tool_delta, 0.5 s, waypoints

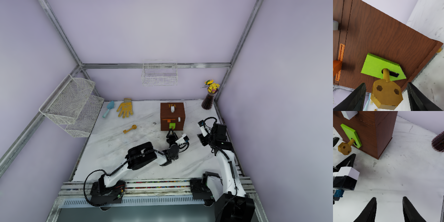R 234 733 391, -25 70 67, 87 -15 48, 39. L 50 821 453, -1 1 100, 42 91 0, 63. Camera 904, 0 78 63, 100 0 0

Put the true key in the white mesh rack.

R500499500499499500501 L501497499500501365501
